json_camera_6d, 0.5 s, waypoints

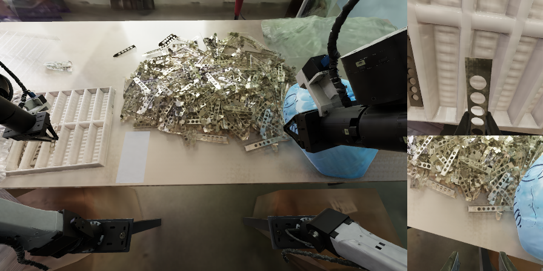R 197 -20 349, -14 -6 99, 96 -26 12, 40. L -490 8 534, 2 46 89, 97 -21 9, 17. Camera 568, 0 -42 -91
{"right": {"position": [0.197, -0.020, 0.349], "rotation": [-0.246, -0.965, -0.091, 0.959, -0.256, 0.123], "gripper": 0.040}, "left": {"position": [-0.490, 0.008, 0.534], "rotation": [-0.232, -0.861, 0.453, 0.973, -0.214, 0.091], "gripper": 0.017}}

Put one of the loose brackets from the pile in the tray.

{"right": {"position": [0.197, -0.019, 0.349], "rotation": [-0.246, -0.965, -0.090, 0.958, -0.256, 0.125], "gripper": 0.040}, "left": {"position": [-0.523, 0.021, 0.543], "rotation": [-0.129, -0.871, 0.475, 0.992, -0.117, 0.054], "gripper": 0.002}}
